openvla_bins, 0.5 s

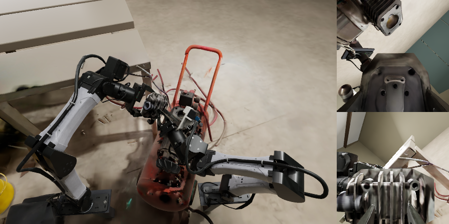R -21 2 704, -45 -82 34, 51 8 86, 40. L -62 -28 725, 82 32 47, 42 -90 -13, 80. Camera 1363, 0 -56 -83

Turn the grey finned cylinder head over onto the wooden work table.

129 128 128 128 129 129 0 127 126 130 130 126 128 222
